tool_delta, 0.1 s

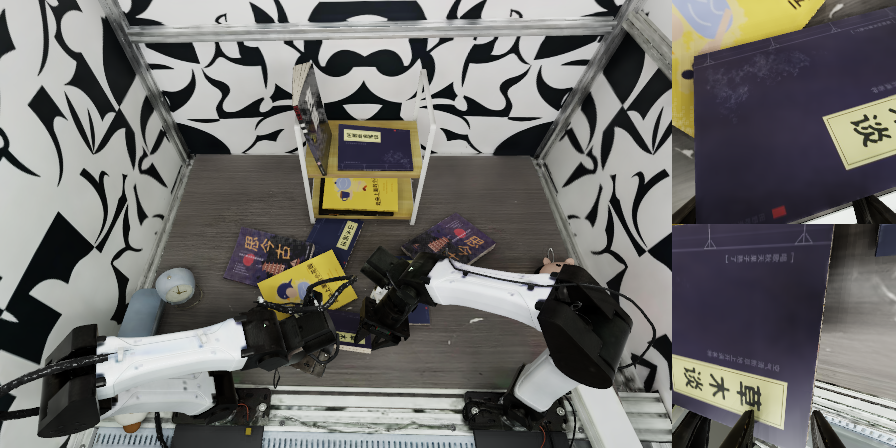R 47 795 243, -45 83 -32, 89 39 -25, 34. L -87 797 232, 13 95 29, 92 -1 -38, 88. Camera 873, -2 82 57, 100 2 0

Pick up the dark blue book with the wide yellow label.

R494466476518479510501 L532517487503511503501
